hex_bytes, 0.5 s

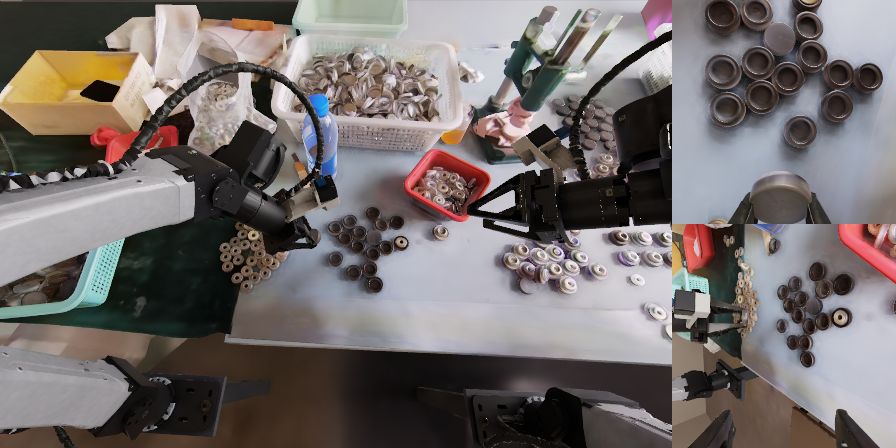R 205 352 199, -72 65 24, 68 73 6, 61. L -60 471 224, 53 85 3, 30 -16 -94, 29. Camera 550, -2 88 47, 100 2 0

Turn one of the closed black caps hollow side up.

7617C5AFAB7E7188F25AA8DA8E47D56ECC09914C14
